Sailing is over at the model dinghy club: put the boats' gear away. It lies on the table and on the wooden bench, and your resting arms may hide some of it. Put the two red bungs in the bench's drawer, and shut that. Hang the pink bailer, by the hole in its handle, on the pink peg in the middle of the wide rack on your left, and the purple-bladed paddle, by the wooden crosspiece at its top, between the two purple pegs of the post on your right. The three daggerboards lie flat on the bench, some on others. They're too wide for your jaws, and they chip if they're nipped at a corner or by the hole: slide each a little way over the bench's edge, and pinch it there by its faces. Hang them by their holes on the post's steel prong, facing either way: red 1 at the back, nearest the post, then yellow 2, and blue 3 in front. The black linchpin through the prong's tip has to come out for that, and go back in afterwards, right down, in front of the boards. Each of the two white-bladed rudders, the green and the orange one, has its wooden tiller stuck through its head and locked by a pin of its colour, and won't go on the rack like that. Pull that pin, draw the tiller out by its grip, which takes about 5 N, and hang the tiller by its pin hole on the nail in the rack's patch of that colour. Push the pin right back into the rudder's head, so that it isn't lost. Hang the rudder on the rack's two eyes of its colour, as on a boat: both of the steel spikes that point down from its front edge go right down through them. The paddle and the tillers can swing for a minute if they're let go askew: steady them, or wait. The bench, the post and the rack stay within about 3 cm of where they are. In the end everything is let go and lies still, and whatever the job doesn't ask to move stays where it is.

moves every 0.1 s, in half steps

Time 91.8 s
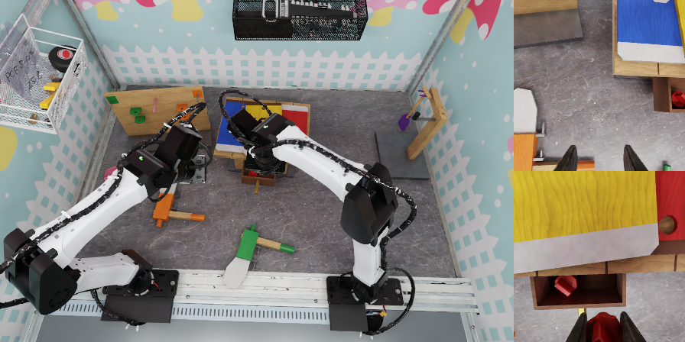C561 R506697363506596528599498487027 L460688358516583553599488490036

R492492504
R494490504
R494492502
R494492502
R494492502
R494490502
R494492502
R494492502
R494492502
R494492502
R494492502
R494492502
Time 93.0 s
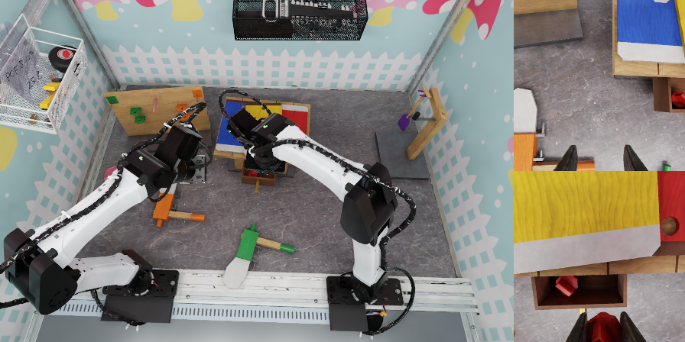C561 R506697363506596528599498487027 L460688358516583553599488490036

R494492502
R496492502
hold
hold
